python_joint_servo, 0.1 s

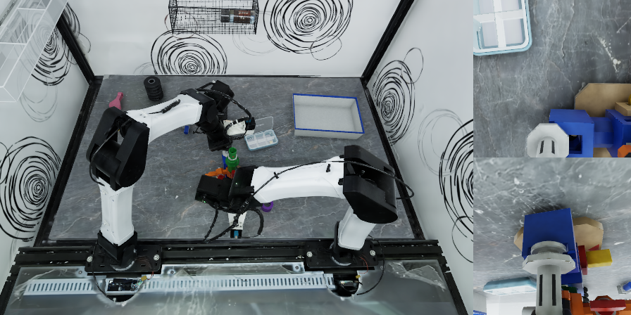R joints 75 98 64 -48 32 -103, 170 -13 95, 55 -2 -84, 6 100 2, 16. L joints -36 113 87 -48 13 43, 330 16 98, 9 -34 -93, -98 -17 -3, 15. Camera -196 20 860, 53 -4 -85, -3 -100 3
right.servo_j([1.307, 1.719, 1.118, -0.832, 0.560, -1.801])
right.gripper.move(0.016)
left.servo_j([-0.637, 1.967, 1.512, -0.832, 0.221, 0.753])
left.gripper.move(0.015)

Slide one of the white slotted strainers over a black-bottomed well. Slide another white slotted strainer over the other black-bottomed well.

right.servo_j([1.305, 1.724, 1.120, -0.828, 0.559, -1.801])
right.gripper.move(0.000)
left.servo_j([-0.634, 1.972, 1.515, -0.846, 0.247, 0.757])
left.gripper.move(0.000)
